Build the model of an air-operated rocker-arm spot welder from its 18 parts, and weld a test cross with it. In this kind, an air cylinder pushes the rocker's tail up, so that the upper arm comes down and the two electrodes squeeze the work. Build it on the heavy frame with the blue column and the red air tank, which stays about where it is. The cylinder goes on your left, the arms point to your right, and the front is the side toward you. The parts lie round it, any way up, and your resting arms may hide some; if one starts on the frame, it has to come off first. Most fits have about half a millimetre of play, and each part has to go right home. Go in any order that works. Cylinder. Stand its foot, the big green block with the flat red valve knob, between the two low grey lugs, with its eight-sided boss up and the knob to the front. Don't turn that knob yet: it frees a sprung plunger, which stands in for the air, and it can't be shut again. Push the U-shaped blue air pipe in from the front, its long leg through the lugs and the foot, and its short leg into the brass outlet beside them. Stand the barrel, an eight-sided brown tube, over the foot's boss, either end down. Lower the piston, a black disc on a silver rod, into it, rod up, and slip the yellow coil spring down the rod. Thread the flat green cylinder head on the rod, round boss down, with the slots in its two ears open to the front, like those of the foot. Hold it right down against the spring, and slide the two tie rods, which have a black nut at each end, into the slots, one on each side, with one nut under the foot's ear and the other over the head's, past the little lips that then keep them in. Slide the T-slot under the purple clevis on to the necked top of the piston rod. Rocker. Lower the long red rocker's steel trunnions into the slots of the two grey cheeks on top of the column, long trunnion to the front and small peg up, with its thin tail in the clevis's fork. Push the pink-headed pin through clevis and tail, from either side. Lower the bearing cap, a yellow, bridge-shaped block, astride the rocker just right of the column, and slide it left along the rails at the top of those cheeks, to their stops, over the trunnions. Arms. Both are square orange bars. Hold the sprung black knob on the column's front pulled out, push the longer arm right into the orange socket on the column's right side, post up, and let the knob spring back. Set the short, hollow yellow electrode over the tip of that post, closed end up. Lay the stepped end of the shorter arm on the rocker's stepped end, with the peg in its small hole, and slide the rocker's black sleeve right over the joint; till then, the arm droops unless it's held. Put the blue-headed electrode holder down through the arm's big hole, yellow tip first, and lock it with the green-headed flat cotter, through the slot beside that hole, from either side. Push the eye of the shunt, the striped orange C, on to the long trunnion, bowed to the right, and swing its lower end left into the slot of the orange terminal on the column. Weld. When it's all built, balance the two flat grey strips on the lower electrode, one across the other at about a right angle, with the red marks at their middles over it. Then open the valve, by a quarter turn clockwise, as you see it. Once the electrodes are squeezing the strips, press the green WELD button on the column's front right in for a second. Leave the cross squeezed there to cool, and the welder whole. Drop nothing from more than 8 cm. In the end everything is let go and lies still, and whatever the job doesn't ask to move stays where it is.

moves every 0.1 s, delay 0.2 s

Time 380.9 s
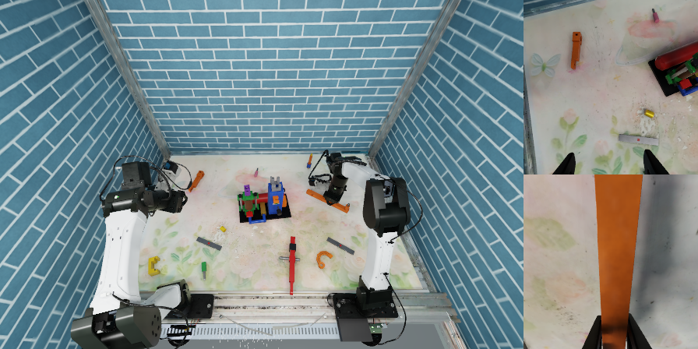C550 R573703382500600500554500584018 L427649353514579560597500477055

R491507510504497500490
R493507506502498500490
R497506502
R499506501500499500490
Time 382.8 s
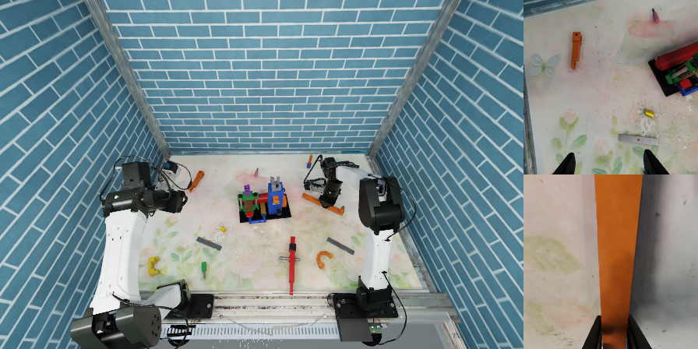C550 R570709382500600500551500586018 L427649353514579560597500477055

hold
hold
hold
hold
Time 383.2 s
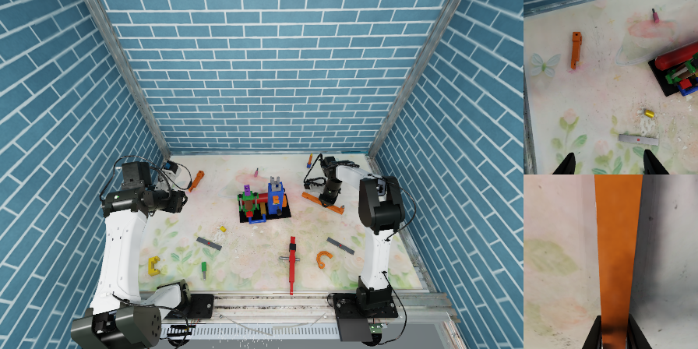C550 R570708383500600501551499586018 L427649353514579560597500477055

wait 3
R500502499
R500504499
R500506499
R500508498
R500510497
R500510496
R501511495
R501511494
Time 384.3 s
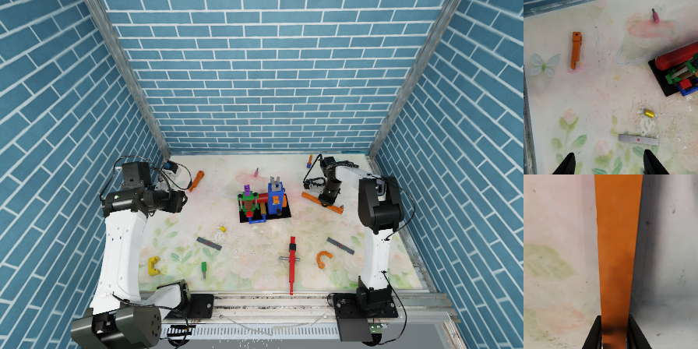C550 R570710384500600502551499586018 L427649353514579560597500477055

R501512493
R501512493
R501512494
R501513494
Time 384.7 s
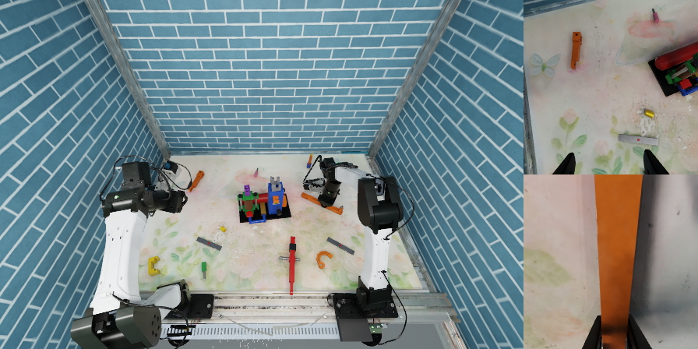C550 R570711384500600502551499586018 L427649353514579560597500477055

R500500500500500500490
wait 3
R500500500500500500532
R500500500500500500532
R500500500500500500525
hold
hold
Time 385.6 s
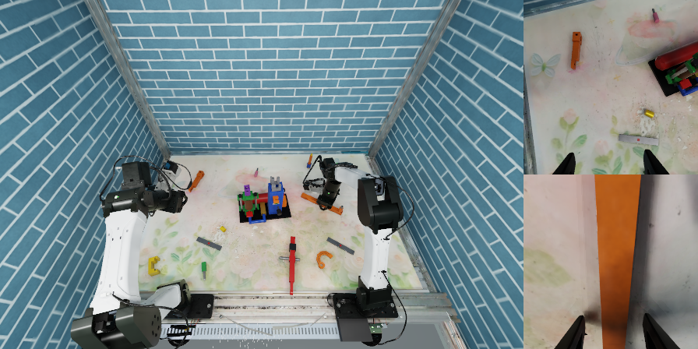C550 R570711384500600502551498586048 L427649353514579560597500477055

hold
R501498500
R501495500
R501493500
R501491499
R501484497
R502476496
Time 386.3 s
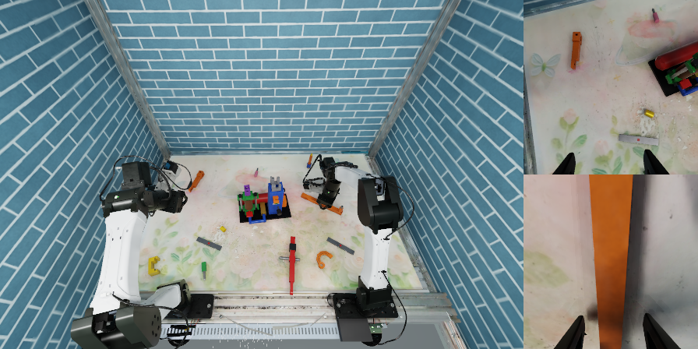C550 R570710385500600503551497586048 L427649353514579560597500477055

R502469496
R502465496
R502471494
R502477494
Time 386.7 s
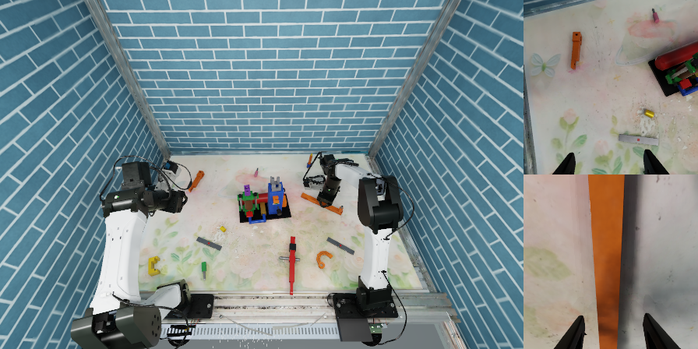C550 R570707385500600502551498586048 L427649353514579560597500477055

R502483494
R502486495
R502487496
R502486498
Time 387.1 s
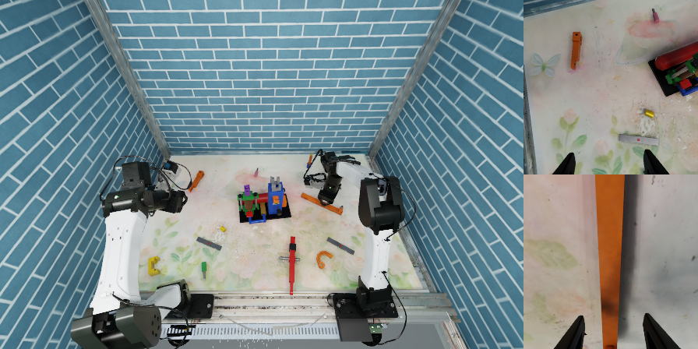C550 R570703385500600501551499586048 L427649353514579560597500477055

R502488498
R501492498
R501498499
R501502499
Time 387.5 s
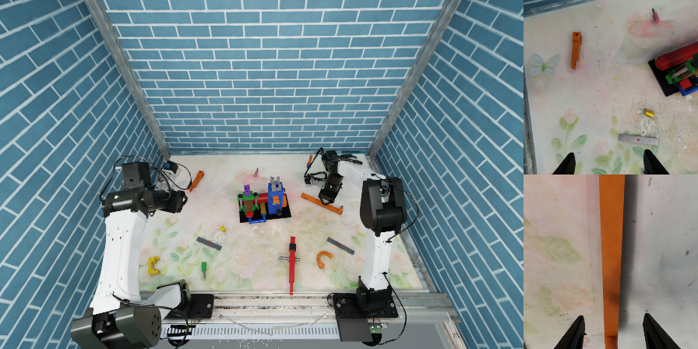C550 R570700384500600503551498586048 L427649353514579560597500477055

R501502499
R500502500
R500502500
R500502500
R500502500
R500502500
R500502500
R500502500
R500502500
hold
R500502500
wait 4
R501495492498499507494
R502487484497497514494
R506481480498498517500
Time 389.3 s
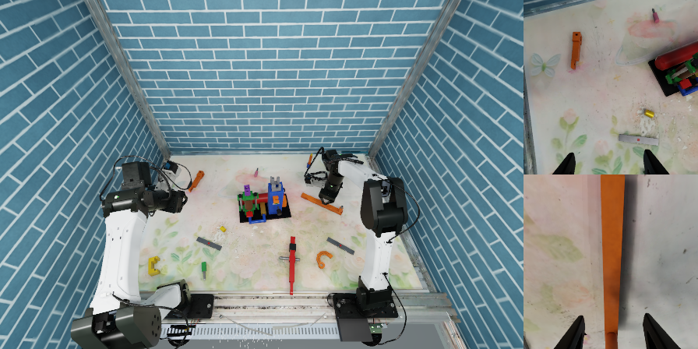C550 R570699384499600503550498586047 L427649353514579560597500477055

R509473478500499518500
R508468480503499517500
R505468481504499517500
R505470484506499516500
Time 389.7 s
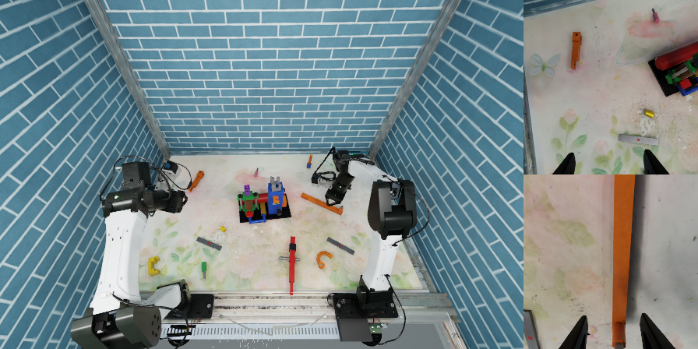C550 R573696380486599501550507586043 L427649353514579560597500477055

R506472487508498515500
R507472490510498514500
R507471493511498514500
R510482497513498512500
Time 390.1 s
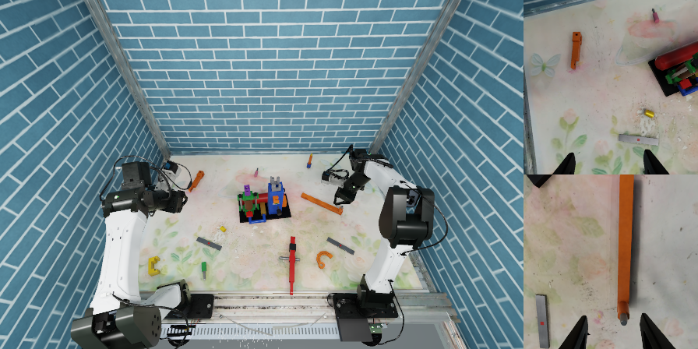C550 R577688376473596507550508586043 L427649353514579560597500477055

R514493500514497510500
R517502502515496509500
R519503507517495508500
R515505505514497506500
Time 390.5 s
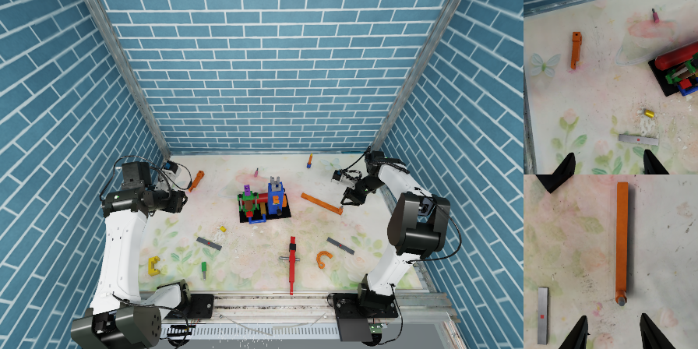C550 R584685374463591516549505587043 L427649353514579560597500477055

R509505502511498504500
R503505500507499503500
R501503499505500503500
R502502499505501503500
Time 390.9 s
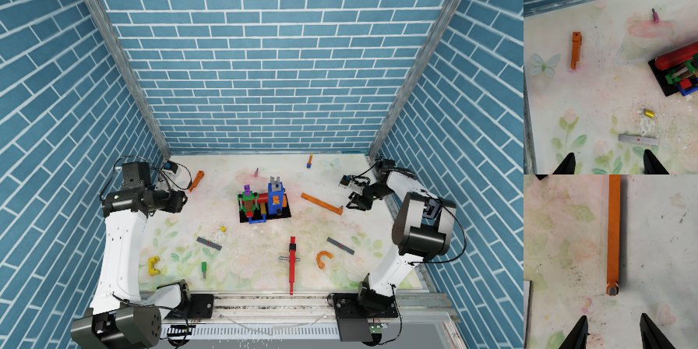C550 R589689373459589521548502587043 L427649353514579560597500477055

R502502499504501503500
R502501499503501502500
R502500499503501502500
R501502498503502503500
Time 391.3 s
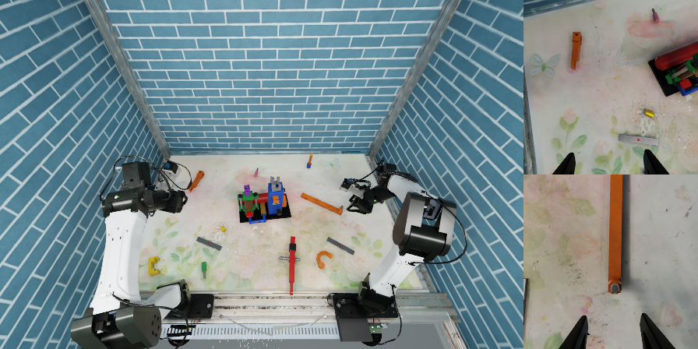C550 R590692372458588522549502587043 L427649353514579560597500477055

R501503497502502503500
R500500499502501502500
R499496502503501502500
R498496502503500502500
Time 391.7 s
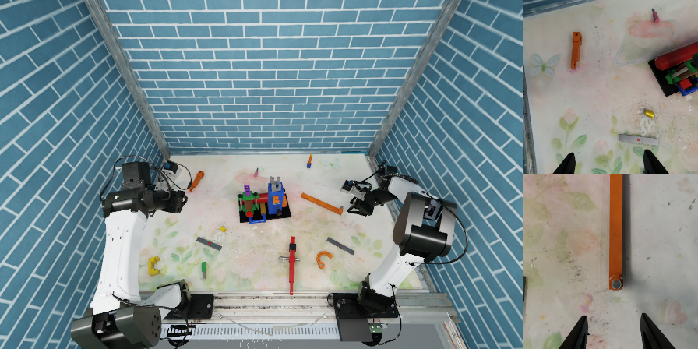C550 R591694371458588522550502586043 L427649353514579560597500477055

R498496501503500502500
R498496501503500502500
R499496500502501502500
R499496500
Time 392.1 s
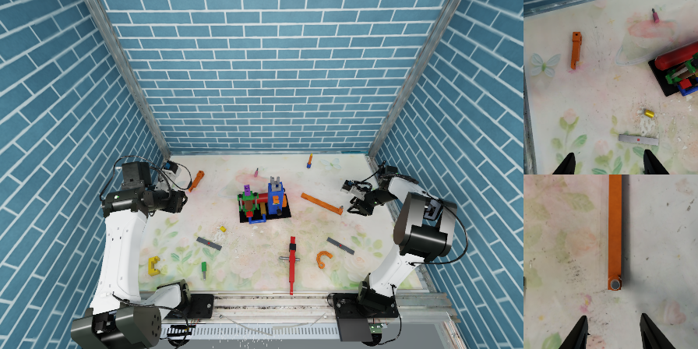C550 R591694371458588523550502587043 L427649353514579560597500477055

R499497501
R499498500
hold
hold
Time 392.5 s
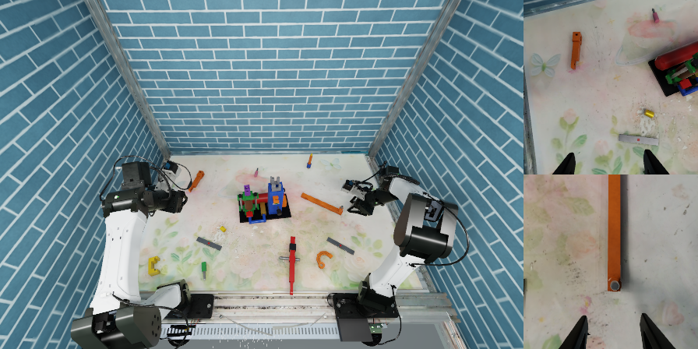C550 R591693371457587524550501586043 L427649353514579560597500477055

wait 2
R496508503
R491515505500500500500
R488522507
R488524509
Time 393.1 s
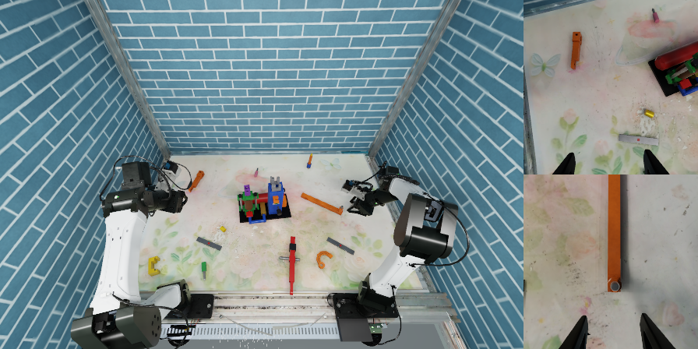C550 R590694371457587525551500586043 L427649353514579560597500477055

R491520509
R493521508
R494521507
R493521506
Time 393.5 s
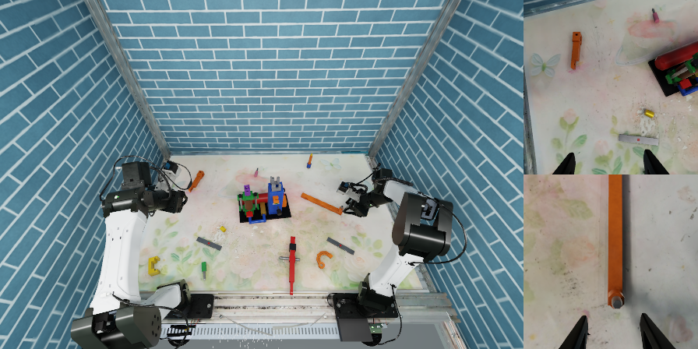C550 R587698373457586526551499586043 L427649353514579560597500477055

R495518504
R496516503
R496516503
R495518503
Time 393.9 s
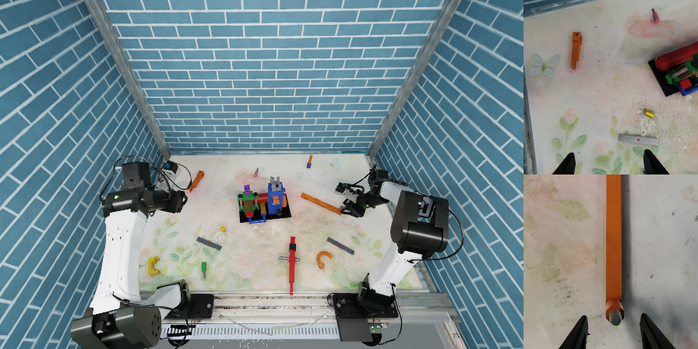C550 R586701374457586527551499586043 L427649353514579560597500477055

R494519502
R495519502
R497516502
R498513501
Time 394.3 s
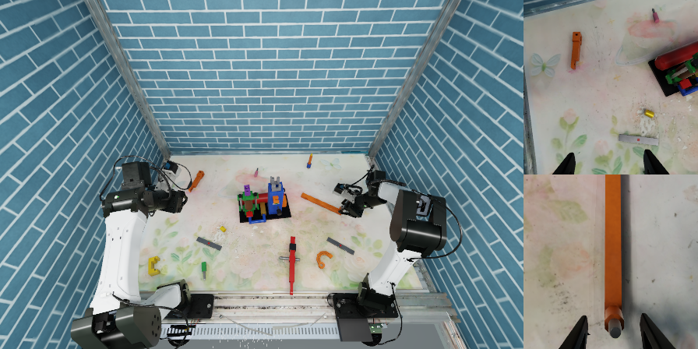C550 R585703375456586527551499586043 L427649353514579560597500477055

R499512500
R499511499
R499511499
R499511499
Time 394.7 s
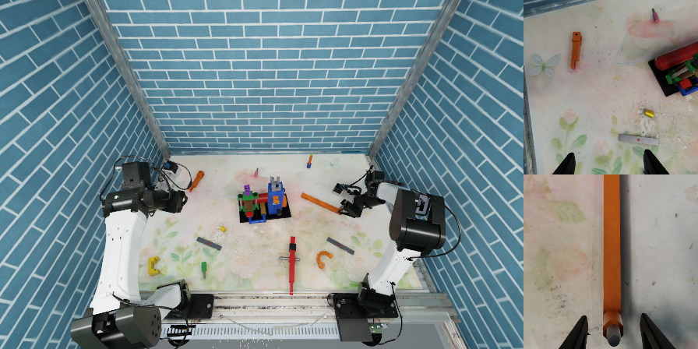C550 R584704376456586527551498586043 L427649353514579560597500477055

R499510499
R500506500
R501503500
R502501500
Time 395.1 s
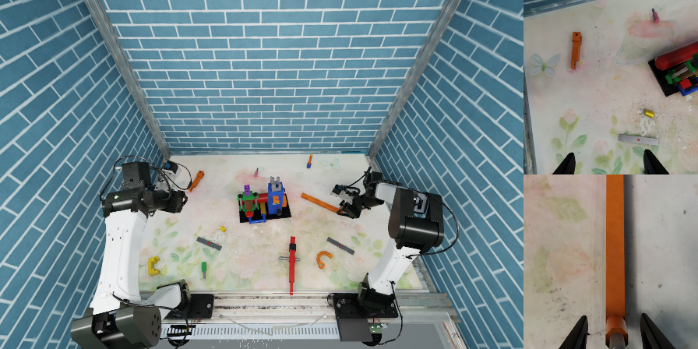C550 R584706375456586525551501586043 L427649353514579560597500477055

R502501500
hold
R501500500500500500460
R500500500500500500460
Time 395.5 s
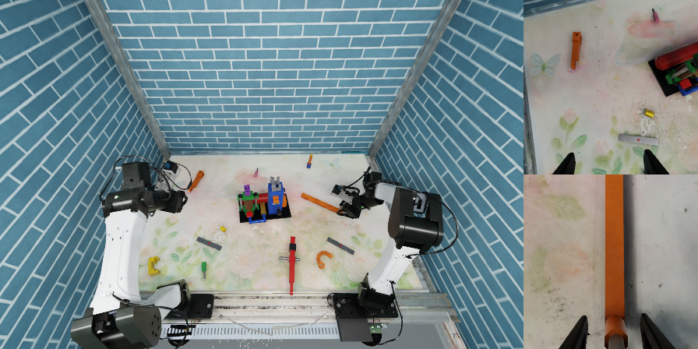C550 R584706375457587525551500586043 L427649353514579560597500477055

R500500500500500501480
R500500500500500501485
R500500500500500501486
R500500500500499501486
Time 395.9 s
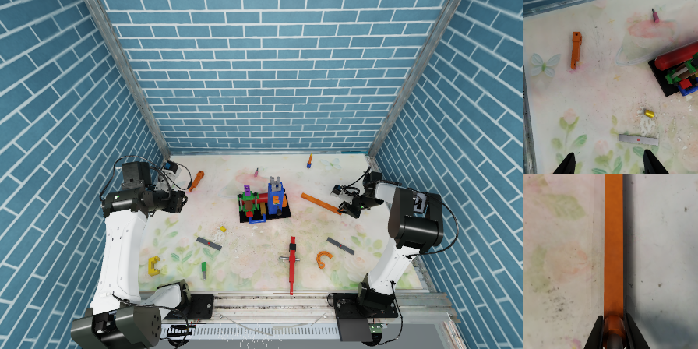C550 R584706375457587525551500586016 L427649353514579560597500477055

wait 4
R498498497499499501490 L497501505500495501495
R497495494497499501490 L495502509500490502495
R497490493497499501490 L492503512500485503492
R498485493 L489505515500481504492
R498481496499497500490 L493508517501480504492
R498477498501495499490 L498510519502479504492
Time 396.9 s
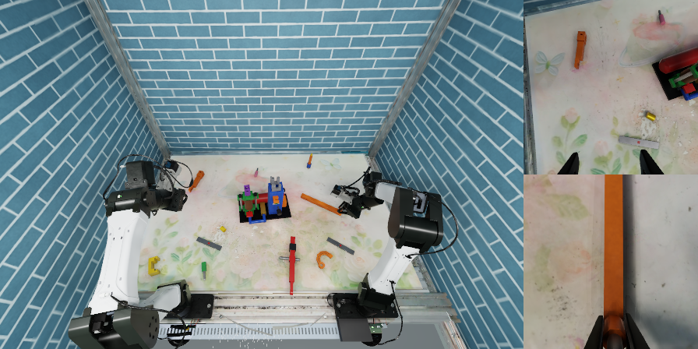C550 R584706374456587523550503586016 L427649354509579560599502483047

R496474502502491499490 L502510520503479504493
R496474505503489499490 L501508521504478504500
R493475507502484499490 L509508522507476503500
R490480506501481499490 L518508523510474503500
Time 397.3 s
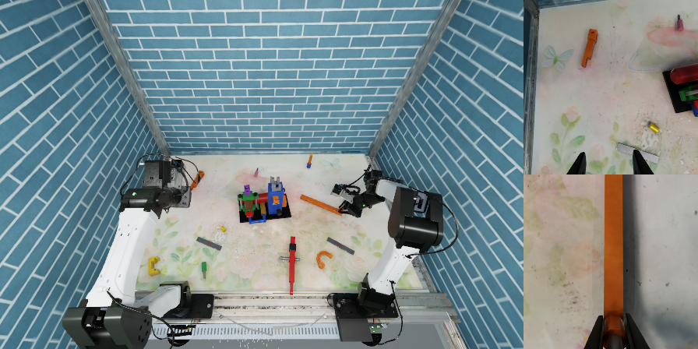C550 R583703374455587519546505589016 L430652358498579561600505497037

R490487501499485500490 L513505518510479503500
R489488499499483500490 L514501516514478502500
R489485501499481500490 L516498514517476501500
R491486503500484500490 L514498511514481501500
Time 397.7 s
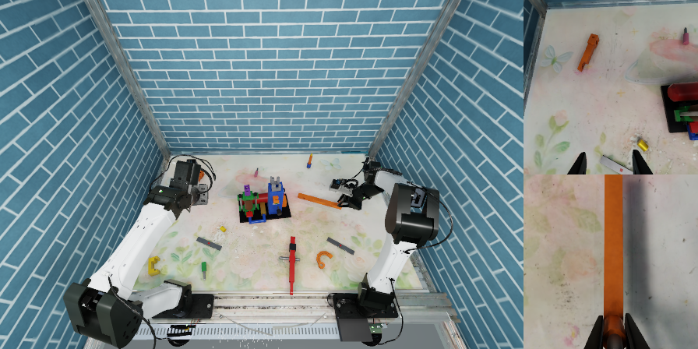C550 R582698377454588513532503595016 L439656363488576564599507511037

R489485503500483501490 L517497509516482499500
R488484500499481501490 L517495507519480499500
R487483503499479501490 L528494502523482497500
R486483502500480502490 L532493500524483496500
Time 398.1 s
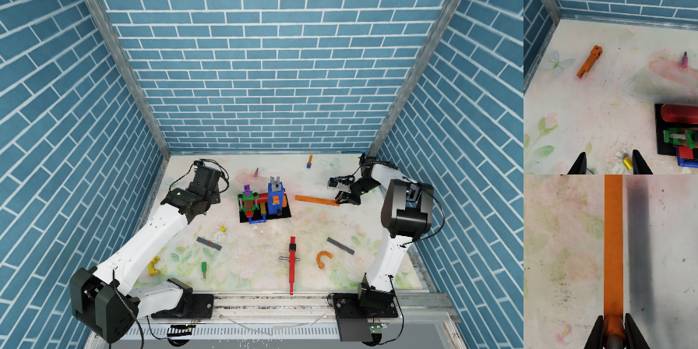C550 R579696381452588506516502599016 L447656364479568571597504525037

R486485499499482502490 L526490496526482493500
R487486497499484502490 L524486494527482492500
R483487499499488501490 L522486490527484490500
R479489499500492501490 L521486488527485490500
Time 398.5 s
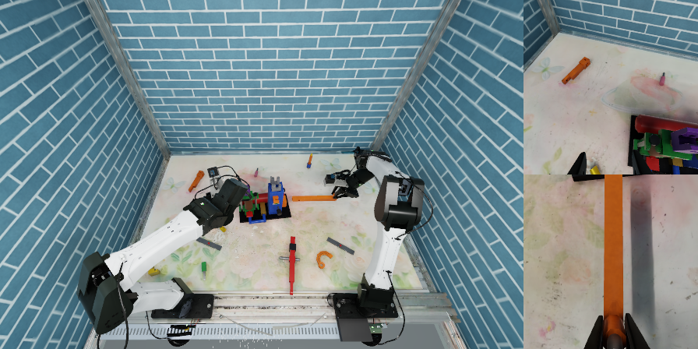C550 R576693386451587498495499600016 L463655362477552582594490532037

R483490497500496501490 L520486485526487489500
R490491495 L520485482526488488500
R496492496 L522487481525490486500
R498492496 L524489480524492484500
